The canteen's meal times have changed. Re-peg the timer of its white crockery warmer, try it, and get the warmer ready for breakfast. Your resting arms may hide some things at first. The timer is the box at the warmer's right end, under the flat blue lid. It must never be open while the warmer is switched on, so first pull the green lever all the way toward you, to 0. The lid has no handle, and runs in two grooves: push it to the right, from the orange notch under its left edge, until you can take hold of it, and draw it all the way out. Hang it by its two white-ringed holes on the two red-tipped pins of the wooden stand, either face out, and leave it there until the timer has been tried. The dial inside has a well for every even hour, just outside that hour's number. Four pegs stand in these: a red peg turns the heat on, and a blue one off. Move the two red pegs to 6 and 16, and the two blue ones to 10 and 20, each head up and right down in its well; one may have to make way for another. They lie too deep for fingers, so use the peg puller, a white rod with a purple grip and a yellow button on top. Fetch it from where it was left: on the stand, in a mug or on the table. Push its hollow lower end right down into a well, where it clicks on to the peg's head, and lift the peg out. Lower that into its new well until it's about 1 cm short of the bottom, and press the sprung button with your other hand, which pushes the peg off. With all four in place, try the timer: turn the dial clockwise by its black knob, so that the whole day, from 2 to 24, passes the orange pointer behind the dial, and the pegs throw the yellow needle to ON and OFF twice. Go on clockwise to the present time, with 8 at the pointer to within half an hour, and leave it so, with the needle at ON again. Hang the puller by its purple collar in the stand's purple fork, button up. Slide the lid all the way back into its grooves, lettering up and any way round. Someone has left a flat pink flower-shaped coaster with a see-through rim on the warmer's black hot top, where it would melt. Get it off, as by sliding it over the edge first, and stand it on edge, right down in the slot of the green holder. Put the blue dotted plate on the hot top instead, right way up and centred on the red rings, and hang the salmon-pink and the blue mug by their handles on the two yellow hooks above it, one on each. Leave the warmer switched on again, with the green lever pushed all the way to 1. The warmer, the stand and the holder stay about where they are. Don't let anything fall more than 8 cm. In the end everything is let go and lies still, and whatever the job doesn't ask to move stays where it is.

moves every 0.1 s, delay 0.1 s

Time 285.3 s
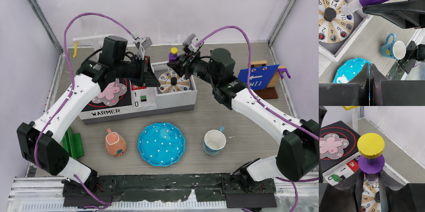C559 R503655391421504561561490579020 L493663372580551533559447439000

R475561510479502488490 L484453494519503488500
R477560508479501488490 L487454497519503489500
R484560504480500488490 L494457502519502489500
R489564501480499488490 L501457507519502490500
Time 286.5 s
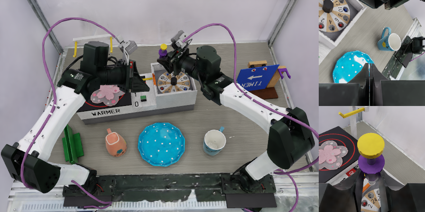C559 R496655396423502563563491577020 L487656366584543534554448434000

R495577495479498486490 L505482513511500495500
R495576495479498486490 L504491511507499497500
R496573495479498487490 L503495509505499498500
R499563494482499488490 L502498506503499499500
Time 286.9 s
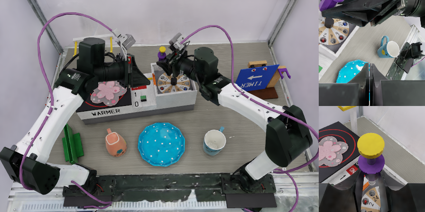C559 R495664397423510563562493578020 L488651368585537537552452429000

R502547493486499491490 L501501504
R504532493491500494490 L501504502
R503520494493500496490 L500505501
R503516495494500496490 L500506500
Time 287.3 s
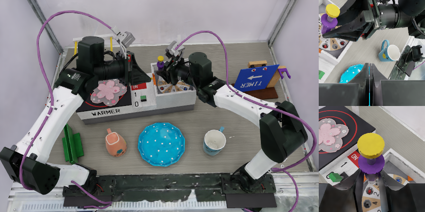C559 R495674396423518561562497579020 L488650369586534538551453428000

R502511496495500497490 L500507500
R502510496496500497490 L500506500
R502510497496500497490 L500506501
R502510497496500497490 L499504501
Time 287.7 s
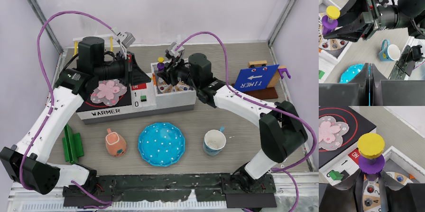C559 R495674395423519561562497579020 L488650369586535538551453428000

R502509497496500497490 L499504501
R503509497496500497490 L499504501
R502508498497500497490 L500503500
R501504498 L500502500
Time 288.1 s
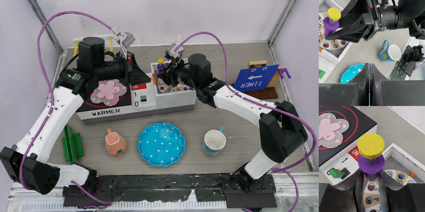C559 R495676395423522560562498579020 L488651370585535539552453428000

R501501499
hold
R500497501
R500496501
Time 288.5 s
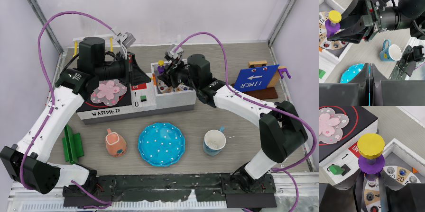C559 R496678394424524560562499579020 L488651370585536539552453429000

R499496501
R499496501
R500496501
R500496501
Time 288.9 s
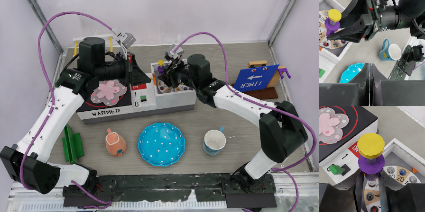C559 R496678394424524560562499579020 L488652370585536538552452429000

R499496501
R512490495 L508499506
R525484490 L516500513
R525484490501499501490 L515499514
R535482487 L520494517
R539484489 L522487520505500498500
R532496489498498499490 L519482517507500497500
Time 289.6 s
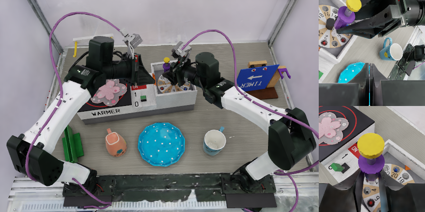C559 R503670392424520561562498578020 L493656373584541536553450432000

R535501495497497498490 L521484519507500497500
R535503500497496499490 L521486520506499497500
R529507500496496498490 L518484518506499497500
R528508501497497499490 L522485520506499497500
